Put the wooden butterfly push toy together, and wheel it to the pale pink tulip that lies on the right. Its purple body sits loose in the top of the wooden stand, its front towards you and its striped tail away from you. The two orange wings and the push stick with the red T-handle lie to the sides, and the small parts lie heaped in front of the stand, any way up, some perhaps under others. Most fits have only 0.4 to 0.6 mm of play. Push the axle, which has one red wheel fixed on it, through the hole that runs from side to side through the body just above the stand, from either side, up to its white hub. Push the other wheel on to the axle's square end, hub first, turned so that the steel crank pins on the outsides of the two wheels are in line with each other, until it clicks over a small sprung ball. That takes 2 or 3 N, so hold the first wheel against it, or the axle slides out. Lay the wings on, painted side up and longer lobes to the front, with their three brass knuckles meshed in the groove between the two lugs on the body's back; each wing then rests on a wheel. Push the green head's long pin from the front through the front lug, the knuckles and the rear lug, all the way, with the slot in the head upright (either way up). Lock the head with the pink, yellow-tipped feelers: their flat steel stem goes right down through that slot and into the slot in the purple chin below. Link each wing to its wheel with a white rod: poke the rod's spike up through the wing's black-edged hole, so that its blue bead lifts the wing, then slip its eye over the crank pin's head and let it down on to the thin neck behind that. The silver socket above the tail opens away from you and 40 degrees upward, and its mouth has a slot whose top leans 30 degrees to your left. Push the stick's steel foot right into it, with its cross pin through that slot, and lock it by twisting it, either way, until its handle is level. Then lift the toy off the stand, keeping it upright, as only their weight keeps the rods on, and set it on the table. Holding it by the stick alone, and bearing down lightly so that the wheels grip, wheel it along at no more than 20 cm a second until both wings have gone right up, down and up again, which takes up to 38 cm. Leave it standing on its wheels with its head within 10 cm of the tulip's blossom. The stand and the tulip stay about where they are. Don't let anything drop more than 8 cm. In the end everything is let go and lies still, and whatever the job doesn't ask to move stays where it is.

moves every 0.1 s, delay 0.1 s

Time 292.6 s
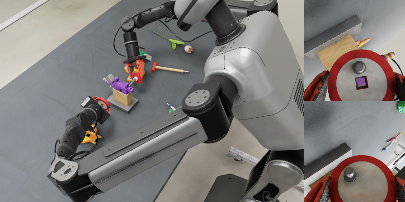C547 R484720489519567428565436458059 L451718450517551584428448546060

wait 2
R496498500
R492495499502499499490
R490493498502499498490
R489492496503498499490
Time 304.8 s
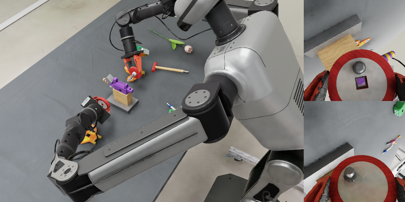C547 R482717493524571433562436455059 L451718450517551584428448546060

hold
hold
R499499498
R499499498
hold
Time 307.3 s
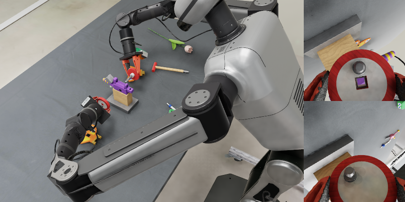C547 R480717491521567428566436460059 L451718450517551584428448546060

R497498499503500499490
R497497499503500499490
R497497499
R498496500
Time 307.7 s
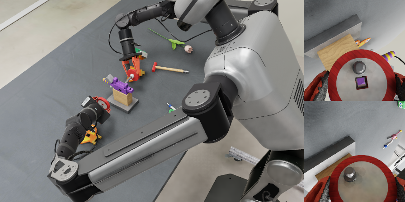C547 R480717491521568430564436457059 L451718450517551584428448546060

R499497500
R499497501
R499498501
R499498501
R499498500
hold
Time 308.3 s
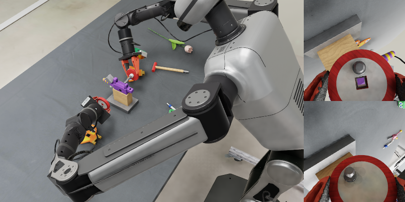C547 R480717491521569431564437457059 L451718450517551584428448546060

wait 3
R499499500
R499499500501499499490
R498499500
R497499499501499499490
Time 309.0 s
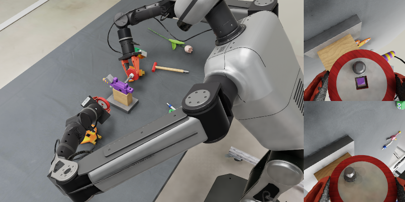C547 R480716490523569431564436457059 L451718450517551584428448546060

hold
hold
hold
hold
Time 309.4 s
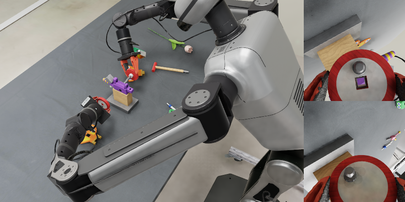C547 R479716490524569432564436458059 L451718450517551584428448546060

hold
hold
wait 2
R499499499501500499490
R498499499
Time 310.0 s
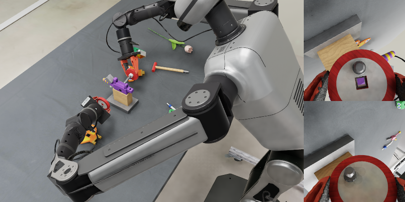C547 R479716490524569432564436457059 L451718450517551584428448546060

R497499497
R498499497
R499500497
R499500498
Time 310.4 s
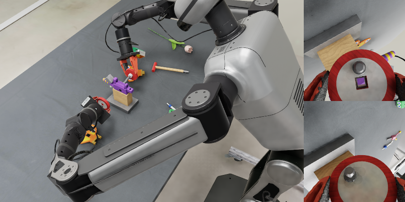C547 R478716490524570433564436457059 L451718450517551584428448546060

R498500497
R498500497
R498501497
R498501498
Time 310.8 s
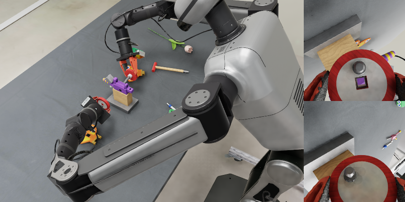C547 R478716489525570433564436457059 L451718450517551584428448546060

R498501498
R498500497
R498500496
R498501497
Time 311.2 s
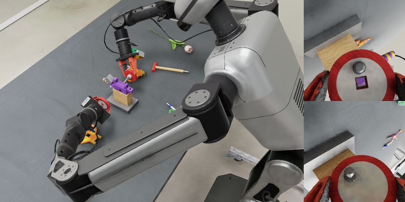C547 R477716488525570433564436457059 L451718450517551584428448546060

R499501498
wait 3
R501500502
R503500504
R503500506
R503500504
R503501504
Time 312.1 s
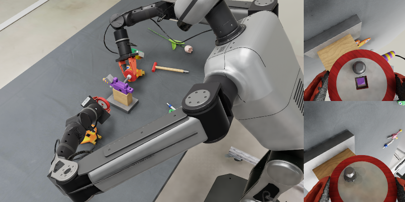C547 R477716488525570433564436457059 L451718450517551584428448546060

R505501504
R505502504
R505502504
R504503504
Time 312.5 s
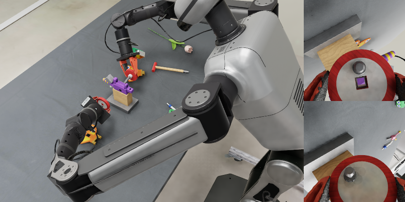C547 R478716489525570433564436457059 L451718450517551584428448546060

R504503503
R504503502
R504503501
R504503501
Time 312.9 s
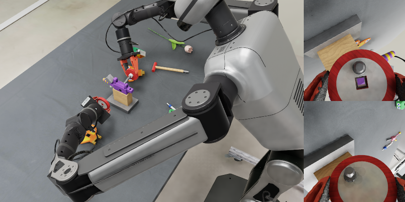C547 R479716490525570433564436457059 L451718450517551584428448546060

R505503502
R505503502499501500490
R505503501
R505504502
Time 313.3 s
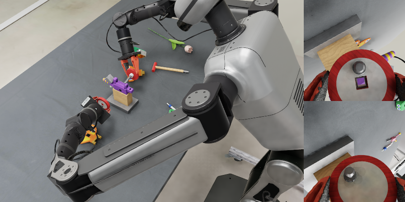C547 R480716490524570433564437457059 L451718450517551584428448546060

R505504501
R504504501
R504504501
R504504500
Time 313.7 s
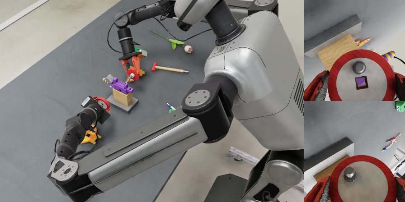C547 R480717491524570433564437457059 L451718450517551584428448546060

R504503500
R503503500
R502502500
R502503500
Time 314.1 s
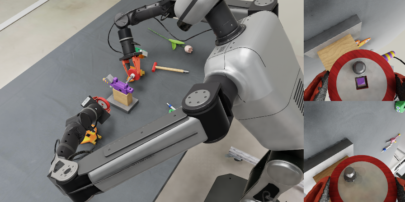C547 R481717491524570432564437457059 L451718450517551584428448546060

R502503501
R502502501
hold
hold
hold
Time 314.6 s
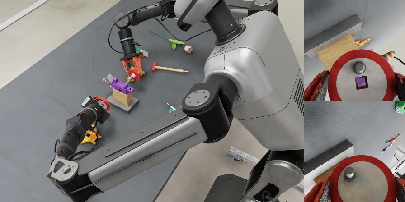C547 R481717491524570432564436457059 L451718450517551584428448546060

hold
R500497502
R501494504
R501495504
R501497502
R500497501
R499497500
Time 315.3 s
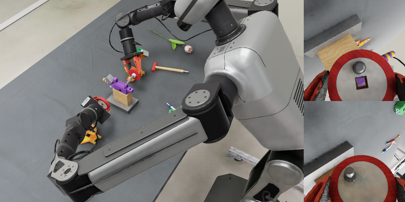C547 R482717492524569432564436457059 L451718450517551584428448546060

R499497500
R499497500
R499497500
R499498500
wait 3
R499499500
R498499499
R498500499
R497500499
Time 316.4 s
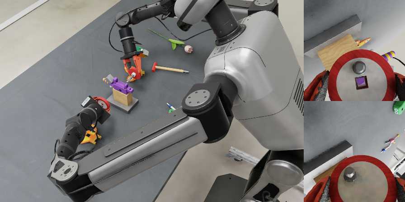C547 R482717492524570432564436457059 L451718450517551584428448546060

R497500498
R497499497
R497499498
R497499498
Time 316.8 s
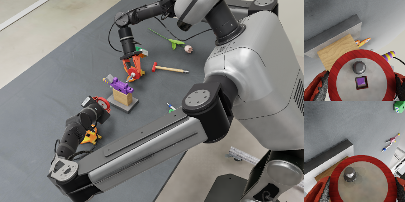C547 R481716492524569432563436457059 L451718450517551584428448546060

R497500498
R497500497
R497500498
R498500498
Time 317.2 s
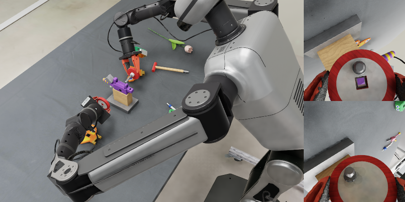C547 R480716491524570432563436456059 L451718450517551584428448546060

hold
hold
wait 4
R500501500499500501490
R500501500498500502490
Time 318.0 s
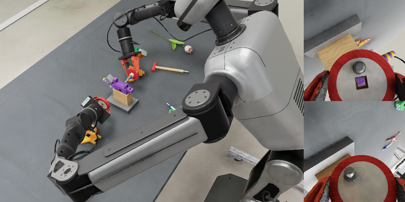C547 R480716491524569432564436457059 L451718450517551584428448546060

R500502500
R500503500498501501490
R500504499
R500504500
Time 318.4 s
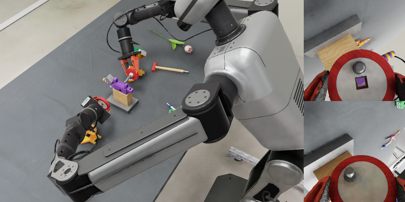C547 R479716491522569431565437458059 L451718450517551584428448546060

R501503500
R501503500
R501503500
R501503499
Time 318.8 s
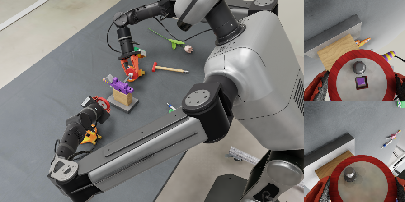C547 R479716491522569431565437458059 L451718450517551584428448546060

R501502499
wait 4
R500499500
R500498501
R499498499
R498498498
R498499498
R498499498
R499499498
R498499497
R498499497
R497499496
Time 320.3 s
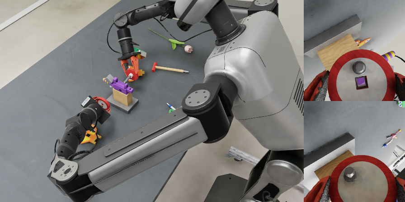C547 R479716490522568430565436458059 L451718450517551584428448546060

R498499497
R498499497
R498499498
R498499497
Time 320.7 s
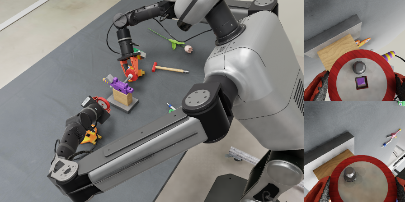C547 R478716489522568430565436459059 L451718450517551584428448546060

R497499496
R498499497
R498499498
hold
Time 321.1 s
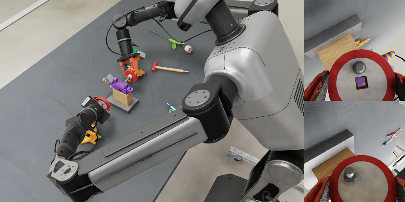C547 R478716488522568430565436459059 L451718450517551584428448546060

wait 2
R500500502
R502500504
R503500505
R503499505
R503499505
R503500505
R504501504
R504501503
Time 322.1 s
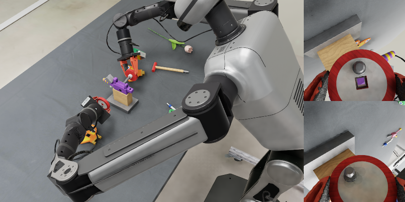C547 R478716489522568430565436458059 L451718450517551584428448546060

R504501503
R504501502
R504501503
R504502503
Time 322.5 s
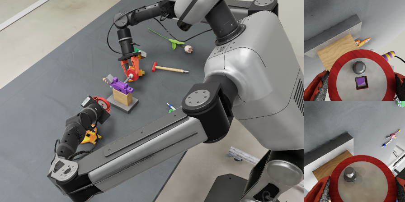C547 R479716490522568430565436459059 L451718450517551584428448546060

R503503503
R504503502
R504503502
R504503503
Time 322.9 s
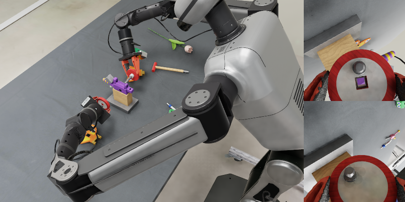C547 R480717490522568430565436459059 L451718450517551584428448546060

R503503503
R504503502501500499490
R503502502
R502501502
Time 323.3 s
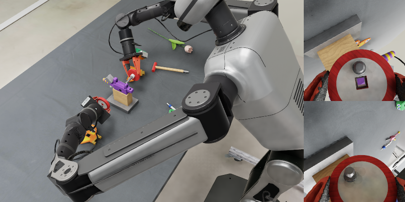C547 R481717490522568430565436458059 L451718450517551584428448546060

R501501501
R501501502
R502501502
R501501501
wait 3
R501500501
R501500502499500501490
R502500502498500501490
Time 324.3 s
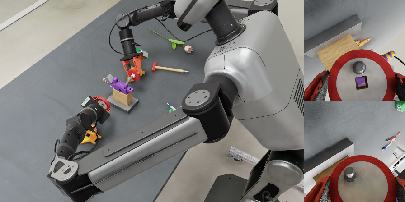C547 R481718491522568430565436458059 L451718450517551584428448546060

R502500503
R502500502498500501490
hold
hold
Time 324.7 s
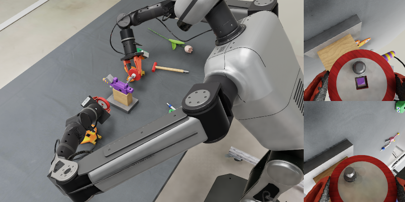C547 R482718492522567429565436459059 L451718450517551584428448546060

hold
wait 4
R499500500
R498500499499500501490
R498499498
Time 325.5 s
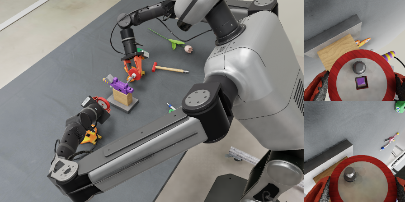C547 R482718492521567429566436460059 L451718450517551584428448546060

R497500499
R497500499
R497500498
R497499497
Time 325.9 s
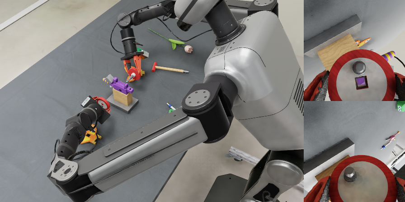C547 R481718493520567428566436459059 L451718450517551584428448546060

R497499496
R497499497
R497499497
R497498497
